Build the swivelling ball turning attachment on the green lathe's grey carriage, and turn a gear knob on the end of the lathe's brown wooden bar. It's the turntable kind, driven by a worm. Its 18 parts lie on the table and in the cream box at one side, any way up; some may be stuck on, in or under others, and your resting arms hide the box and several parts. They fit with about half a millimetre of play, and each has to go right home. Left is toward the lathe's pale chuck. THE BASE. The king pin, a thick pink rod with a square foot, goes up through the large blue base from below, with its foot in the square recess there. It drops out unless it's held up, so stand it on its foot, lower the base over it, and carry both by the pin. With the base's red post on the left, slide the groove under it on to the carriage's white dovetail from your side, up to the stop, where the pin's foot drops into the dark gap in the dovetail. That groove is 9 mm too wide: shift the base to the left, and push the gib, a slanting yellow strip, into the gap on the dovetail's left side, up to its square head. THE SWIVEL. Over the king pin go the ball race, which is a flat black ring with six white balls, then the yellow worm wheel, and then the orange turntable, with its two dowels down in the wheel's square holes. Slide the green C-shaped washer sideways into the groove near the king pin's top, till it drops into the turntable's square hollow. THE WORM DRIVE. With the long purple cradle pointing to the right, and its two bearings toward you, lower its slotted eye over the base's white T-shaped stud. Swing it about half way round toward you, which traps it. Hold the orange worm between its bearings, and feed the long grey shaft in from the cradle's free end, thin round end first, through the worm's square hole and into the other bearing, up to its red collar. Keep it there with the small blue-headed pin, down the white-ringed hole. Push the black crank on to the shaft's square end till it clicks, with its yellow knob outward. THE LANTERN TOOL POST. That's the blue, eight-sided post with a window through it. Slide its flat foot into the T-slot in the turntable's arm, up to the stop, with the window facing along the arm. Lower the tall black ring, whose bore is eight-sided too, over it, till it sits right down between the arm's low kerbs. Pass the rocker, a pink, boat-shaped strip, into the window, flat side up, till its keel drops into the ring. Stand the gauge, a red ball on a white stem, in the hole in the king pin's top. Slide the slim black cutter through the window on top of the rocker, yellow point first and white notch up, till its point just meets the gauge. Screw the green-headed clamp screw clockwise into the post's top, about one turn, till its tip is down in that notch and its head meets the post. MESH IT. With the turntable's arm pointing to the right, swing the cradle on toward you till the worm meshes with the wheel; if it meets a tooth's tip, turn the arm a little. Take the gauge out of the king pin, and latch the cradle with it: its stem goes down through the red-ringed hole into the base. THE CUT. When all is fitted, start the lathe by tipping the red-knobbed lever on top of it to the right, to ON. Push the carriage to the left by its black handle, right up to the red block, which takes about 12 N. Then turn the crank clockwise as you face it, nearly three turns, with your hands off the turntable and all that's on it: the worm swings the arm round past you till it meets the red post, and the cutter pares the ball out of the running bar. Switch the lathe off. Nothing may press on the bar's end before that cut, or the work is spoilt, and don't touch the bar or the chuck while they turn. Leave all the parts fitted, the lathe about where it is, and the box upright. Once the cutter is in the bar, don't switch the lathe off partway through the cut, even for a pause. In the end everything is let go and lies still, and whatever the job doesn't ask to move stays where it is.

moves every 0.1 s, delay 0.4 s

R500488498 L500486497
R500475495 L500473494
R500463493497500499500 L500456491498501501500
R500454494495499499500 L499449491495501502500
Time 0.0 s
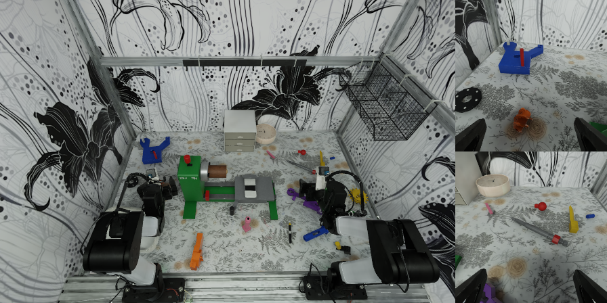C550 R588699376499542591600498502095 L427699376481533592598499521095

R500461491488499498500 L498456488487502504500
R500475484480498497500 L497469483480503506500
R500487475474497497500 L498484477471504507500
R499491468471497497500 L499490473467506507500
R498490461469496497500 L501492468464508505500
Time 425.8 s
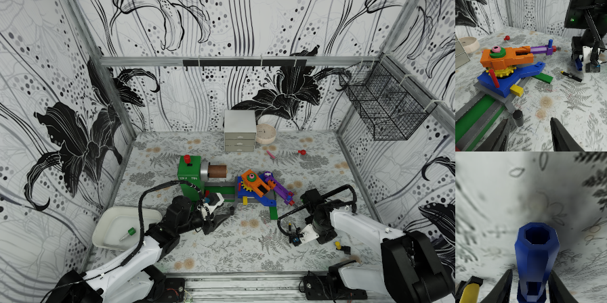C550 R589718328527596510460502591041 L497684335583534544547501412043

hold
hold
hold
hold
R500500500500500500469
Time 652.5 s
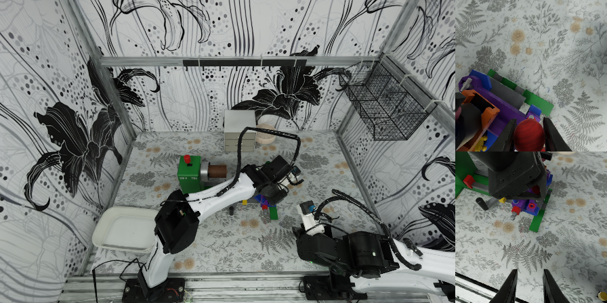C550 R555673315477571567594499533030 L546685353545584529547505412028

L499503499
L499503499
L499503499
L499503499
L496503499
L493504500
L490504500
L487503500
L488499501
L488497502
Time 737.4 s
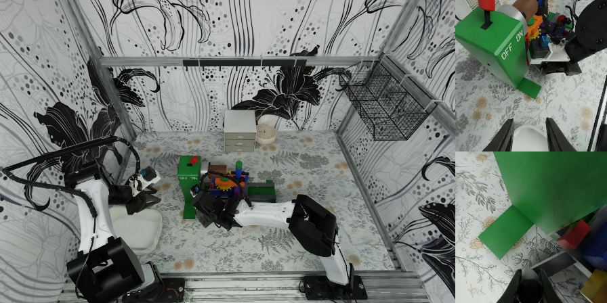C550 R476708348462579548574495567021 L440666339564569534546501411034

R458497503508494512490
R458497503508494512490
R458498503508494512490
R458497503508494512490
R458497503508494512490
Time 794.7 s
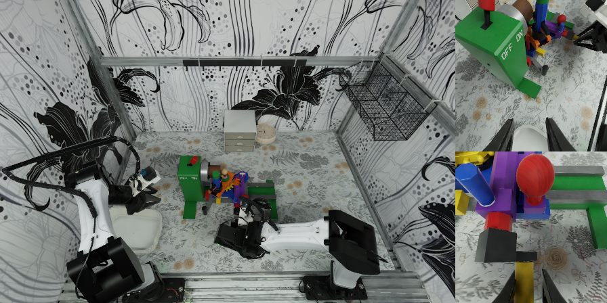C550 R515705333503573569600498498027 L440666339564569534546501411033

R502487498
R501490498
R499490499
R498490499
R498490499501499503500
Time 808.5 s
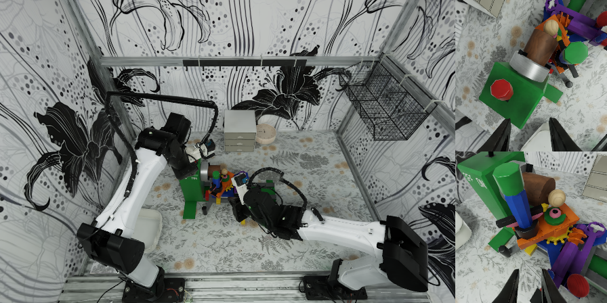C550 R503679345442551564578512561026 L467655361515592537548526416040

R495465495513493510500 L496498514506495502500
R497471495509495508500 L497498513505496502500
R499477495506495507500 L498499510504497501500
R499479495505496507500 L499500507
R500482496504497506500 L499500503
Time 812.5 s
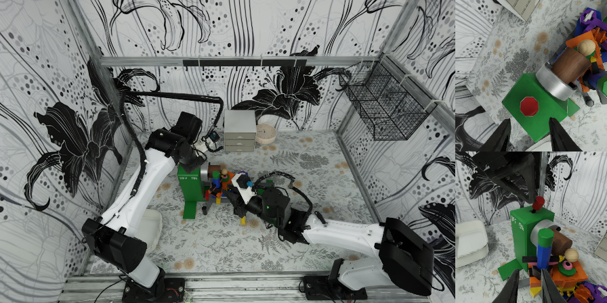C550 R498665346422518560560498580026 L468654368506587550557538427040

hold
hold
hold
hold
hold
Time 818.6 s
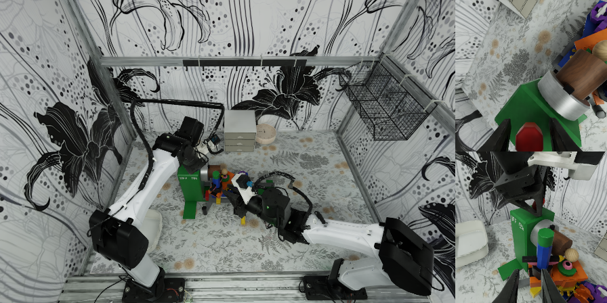C550 R498665346422518559560498580026 L468662373505587550557538427041

hold
hold
hold
hold
hold
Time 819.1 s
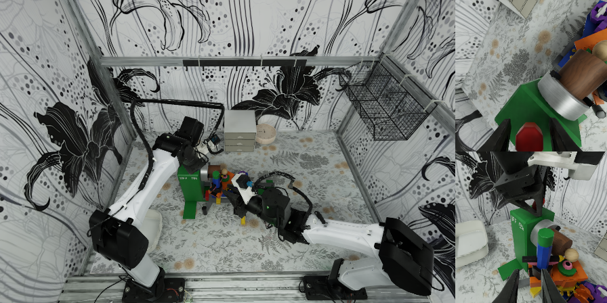C550 R498665346422518559560498580026 L468662373505587550557538427041

hold
hold
hold
L500500500500500500469
L500500500500500500469
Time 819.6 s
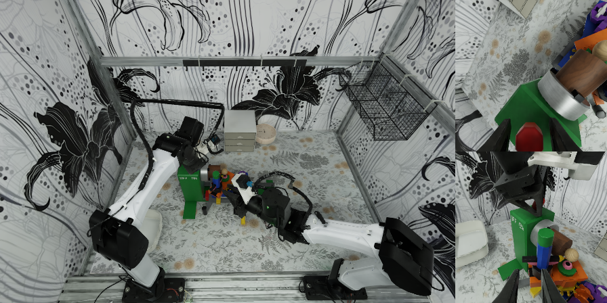C550 R498665346422518559560498580026 L468662373505587550557538427041

L500500500500500500483
L500500500500500500488
L500500500500500500488
L500499500500500500487
hold
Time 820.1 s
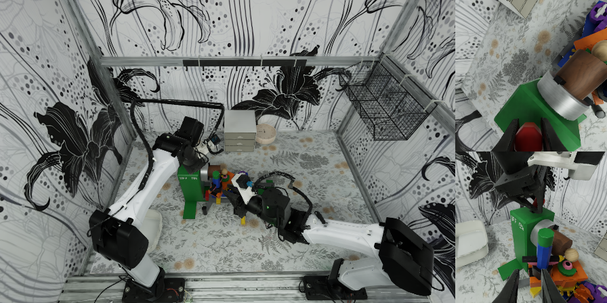C550 R498665346422518559560498580026 L468662373505587549557538427022

hold
hold
hold
hold
hold
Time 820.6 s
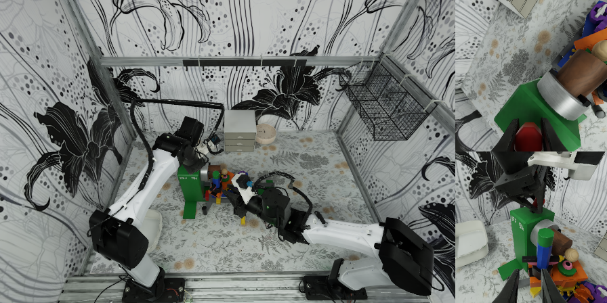C550 R498665346422518559560498580026 L468662373505587549557538427022

hold
hold
L498499500500500494490
L497498500500500488490
L496497500500500483490
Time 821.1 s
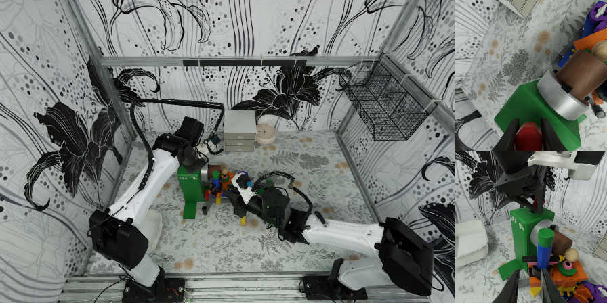C550 R498665346422518559560498580026 L468662373505587549557538427022

L495497500500500481490
L496497499500501480490
L495498499500501480490
L495498499500501479490
L495498499500501480490
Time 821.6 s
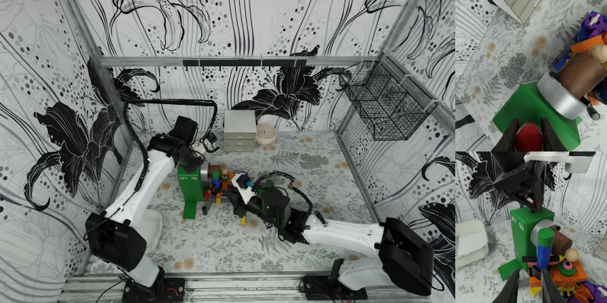C550 R498665346422518559560498580026 L468662373514586549561531427022

L495498499500501480490
L495499499500501480490
L495499499500500480490
L494499499500500480490
L496500499500500486490
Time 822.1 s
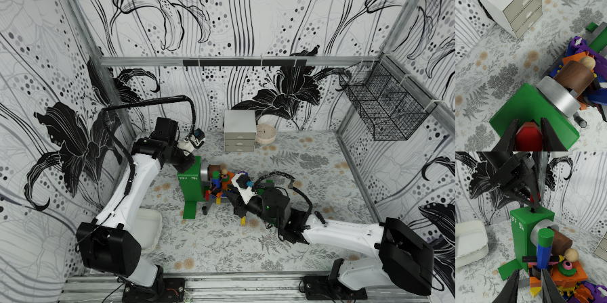C550 R498665346422518559560498580026 L465661373536580549567515427022

L498500499500500491490
L499501499500500496490
L499501499500500496490
L499501499500500496490
L499501499500500496490
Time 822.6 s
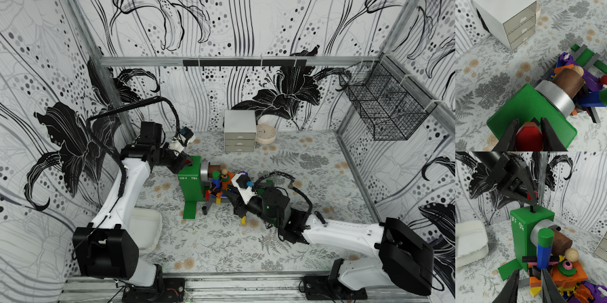C550 R498665346422518559560498580026 L464660373552570549568500427022

L499501499500500497490
hold
hold
hold
hold
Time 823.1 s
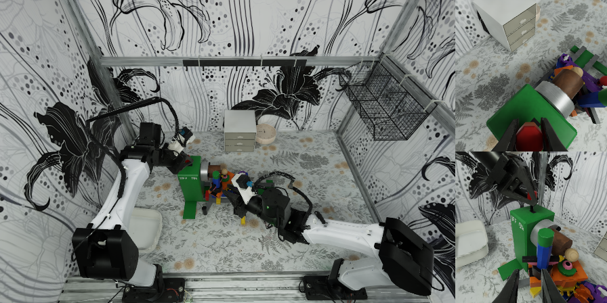C550 R498665346422518559560498580026 L464660373553569549568500427022

hold
L499501500
L500501500500500501490
L500501500500500501514
L500501500500500501511
L500501500500500501509
L503500500
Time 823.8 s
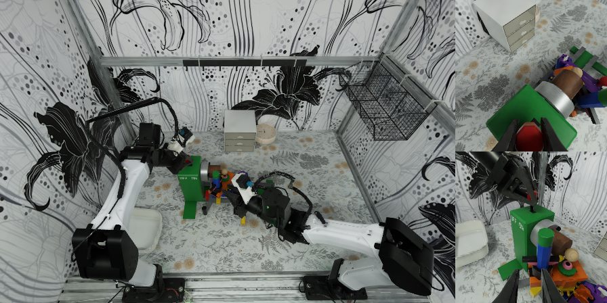C550 R498665346422518559560498580026 L464660373554569549568500427022

L504500499
L503500500
L497493495
L492486490
L486479486
L484470485
L489473488503501500500
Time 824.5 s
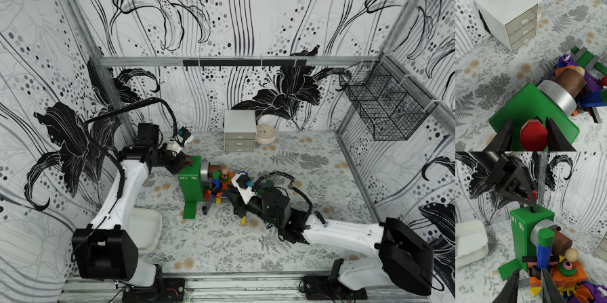C550 R498665346422518559560498580026 L463660373553569550569499428033

L496481491503502500500
L500490495
L500493498
L500493499
L499492500
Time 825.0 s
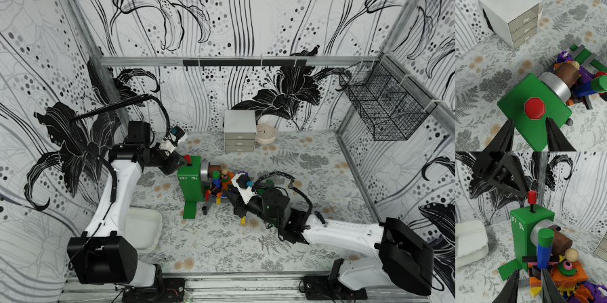C550 R498665346422518559560498580026 L458655369552570549570499428033

L499492500
L499493501
L500495500
L500498500
hold
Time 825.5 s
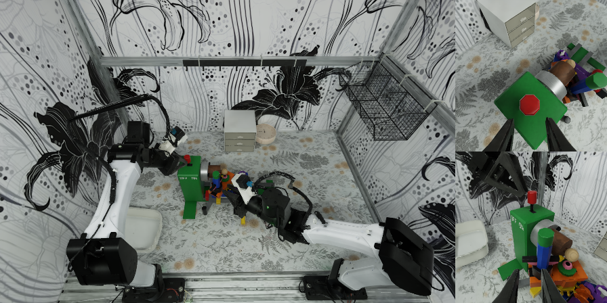C550 R498665346422518559560498580026 L458655368553570548568499427033

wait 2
R511500506497504496500 L486505490494491504500
R521500513493508492500 L473510480489482507500
R540498518489513487500 L454516464482470511500
R555490521487518485500 L441523453476461514500
R570488517485521483500 L438531447472459514500
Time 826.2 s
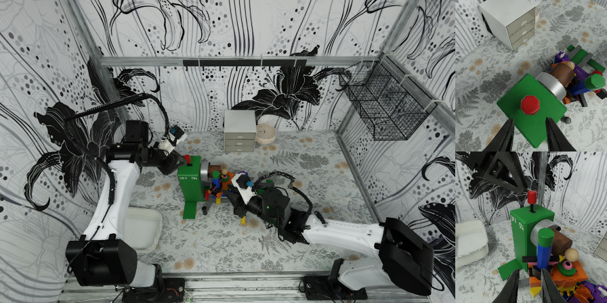C550 R498665346422518559560498580026 L458653368553569549568500427033

R579496511481522480500 L439536445470459513500
R587507505478522477500 L448535449472464511500
R592514500475522476500 L456530453475468509500
R593516494473522477500 L471522467482478507500
R593514488472521479500 L482517479487487505500
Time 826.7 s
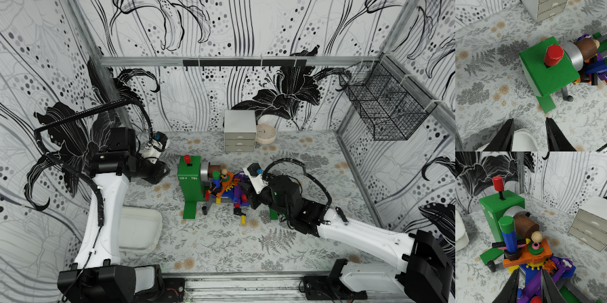C550 R514662353437537568572496569026 L443654355527581551589499454033

R592511482470520482500 L490514488491493504500
R591508477469519485500 L492513492493495503500
R583506472468516489500 L493512494494496503500
R573508468466514493500 L494512494494496502500
R558508464468511498500 L495510495495497502500
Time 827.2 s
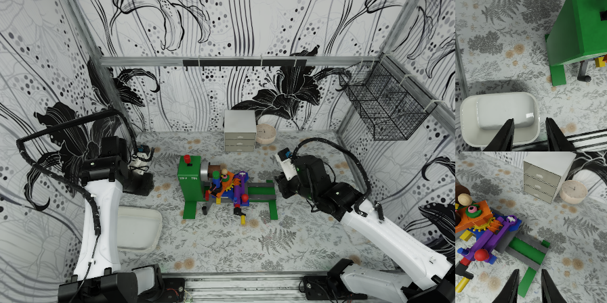C550 R544662357468564569588493548026 L432659344509591540598499481033

R546505461471509501500 L497506497497498501500
R524503466479504502500 L498504499
R508502474486499502500 L499502500
R498502482492497502500
R496500488495497502500
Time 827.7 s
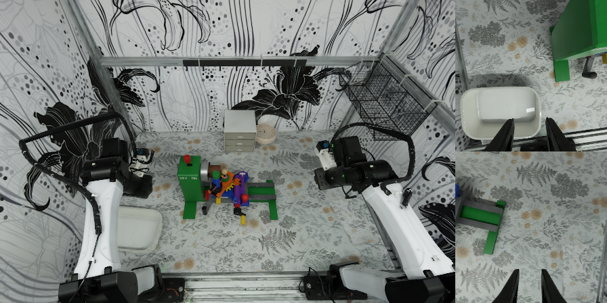C550 R581662353496588546598494519026 L431661342505593536599500485033

R497498491497498502500
R497498493498498501500
R498497495
R499497497
R500498498
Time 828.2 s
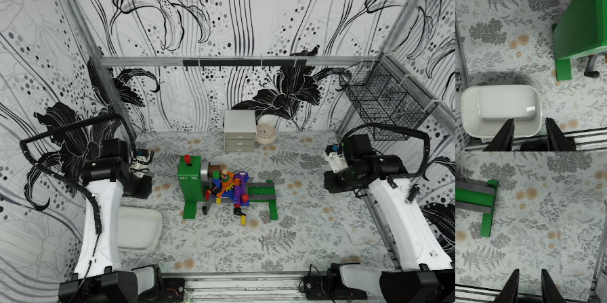C550 R585662347497594535598497517026 L430662342505594535599500485033

hold
hold
hold
hold
hold
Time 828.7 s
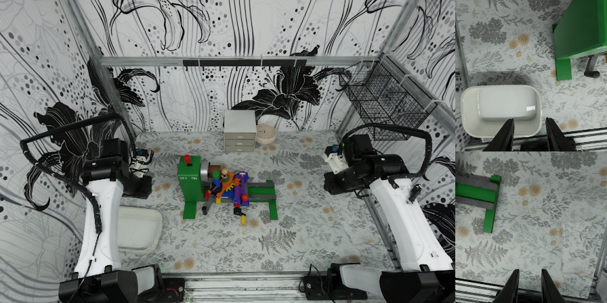C550 R585662345495594533598499519026 L430662342505594534599500486033

hold
hold
hold
hold
hold
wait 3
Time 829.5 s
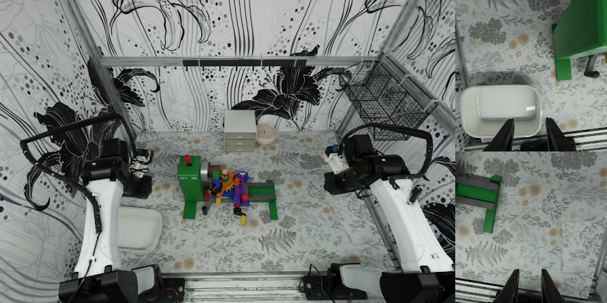C550 R585662345495594533598498519026 L430662342505594535599500486033

done
